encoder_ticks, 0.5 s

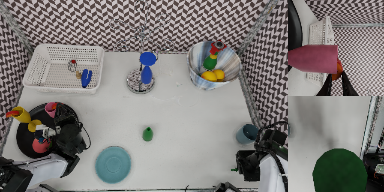R joints -38 58 38 -68 2 52, 107 -395 69, -1 -5 -100, -100 0 1, 7. L joints -26 82 14 64 -56 -93, 329 299 153, 86 50 -6, 5 2 100, 20. Camera -12 4 851, 49 -4 -87, -2 -100 3
1614,2710,2482,1279,2071,2637,7,1748,2979,2208,2772,1409,990,20

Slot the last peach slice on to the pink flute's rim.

1614,2710,2482,1279,2071,2637,0,1748,2982,2203,2771,1409,991,36
